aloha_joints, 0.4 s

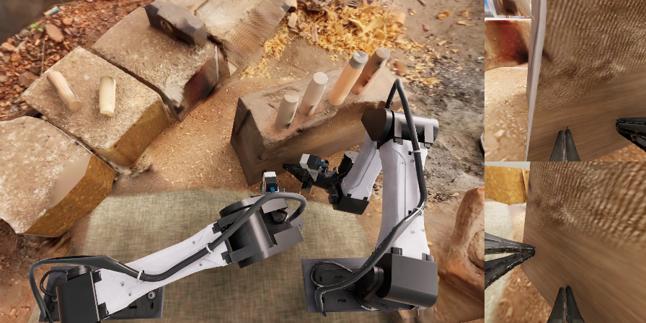R joints -13 177 53 85 -74 -41, 320 -156 51, 42 89 -16, 91 -42 6, 0. L joints -70 176 76 75 -71 -25, 294 -85 60, 99 5 -13, 6 -100 2, 0. Camera 53 -4 784, 37 -2 -93, -3 -100 1
[-1.217, 3.078, 1.324, 1.303, -1.243, -0.442, 0.00, -0.224, 3.090, 0.922, 1.478, -1.296, -0.720, 0.00]

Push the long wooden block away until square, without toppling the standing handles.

[-1.211, 3.078, 1.327, 1.294, -1.251, -0.447, 0.00, -0.217, 3.088, 0.925, 1.484, -1.293, -0.714, 0.00]
